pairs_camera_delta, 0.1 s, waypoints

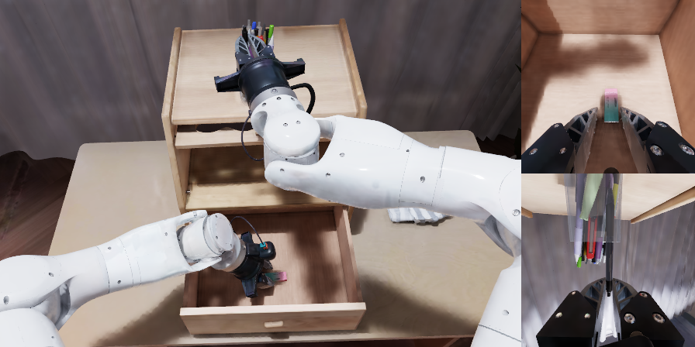R -25 -231 725, -24 -79 56, -97 22 -11, 8. L 18 241 994, 52 46 72, 9 81 -58, 33. Camera 983, -3 -58 -81

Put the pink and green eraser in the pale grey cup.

R: position x=+2 y=-1 z=+12 rotation rx=-3.8 ry=-1.0 rz=+0.8 grip=-8 | L: position x=+0 y=+3 z=+3 rotation rx=+0.0 ry=+0.0 rz=+0.1 grip=+1
